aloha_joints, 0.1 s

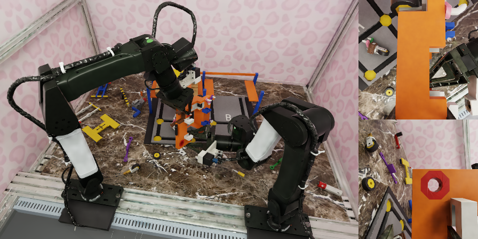R joints 34 103 19 76 -53 -82, 199 0 123, 3 100 -9, 29 7 95, 52. L joints -49 90 97 -73 4 -20, 224 30 243, 16 -32 -93, -52 -83 19, 43. Camera -278 -32 746, 67 10 -74, 15 -99 0
[-0.848, 1.564, 1.685, -1.280, 0.072, -0.341, 0.44, 0.588, 1.802, 0.332, 1.328, -0.922, -1.436, 0.54]

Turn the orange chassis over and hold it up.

[-0.848, 1.564, 1.685, -1.280, 0.072, -0.341, 0.00, 0.610, 1.826, 0.365, 1.360, -0.891, -1.413, 0.55]
